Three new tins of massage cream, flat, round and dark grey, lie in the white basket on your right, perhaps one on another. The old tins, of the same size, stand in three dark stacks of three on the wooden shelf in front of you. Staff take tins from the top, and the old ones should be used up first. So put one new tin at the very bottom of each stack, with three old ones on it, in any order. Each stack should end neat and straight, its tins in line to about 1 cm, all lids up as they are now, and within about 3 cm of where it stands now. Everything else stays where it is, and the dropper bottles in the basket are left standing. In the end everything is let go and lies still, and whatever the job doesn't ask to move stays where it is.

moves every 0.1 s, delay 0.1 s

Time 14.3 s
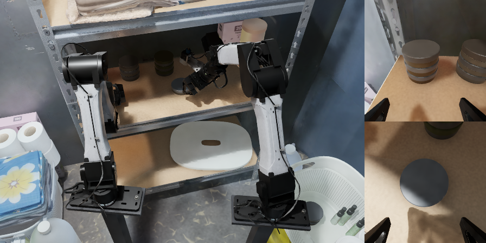C548 R514694470460583538573504568093 L424694470470522593595500530095

R572475483504534500500 L497497497503497500500
R573479481503536499500 L497498497502497500500
R575481480503537499500 L498499497
R576481479504537499500 L498500497
R576483476504537499500 L499501498
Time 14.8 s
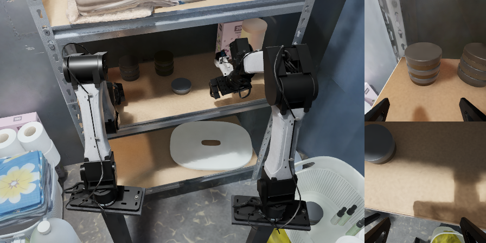C548 R541692457482585549595503531093 L423693470468520593594499533095

R567485478505533499500 L500502498
R558486480506529499500 L500503498
R542486488506522500500 L500503498
R531487492506516500500 L501503498
R519487499506510500500 L501502499
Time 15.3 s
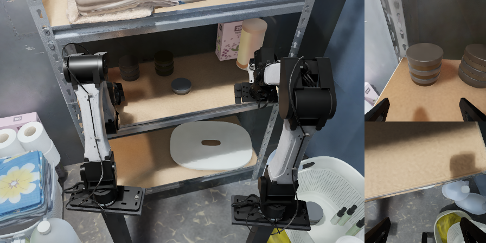C548 R560691448499585553600502499093 L423693469467520592594499533095

R512488500505506499500
R508488502504504499500
R507488502504503499500
R507488502504503499500
R507488502504503499500
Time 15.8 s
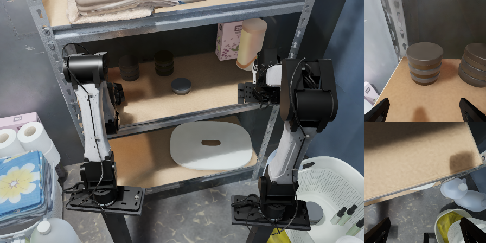C548 R562690448501584554600502496093 L423693469467520592594499533095

R506489501504502499500
R504493501503502500500
R502498500
hold
hold
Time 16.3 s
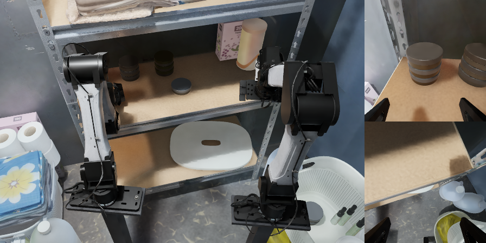C548 R563687448503582557600501494093 L423693469467520592594499533095

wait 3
R504504497499499500500 L498503503
R508507495 L497504507
R519517488499498500500 L493508518
R526523483499496500500 L489510529
R536532476500494500500 L485512537
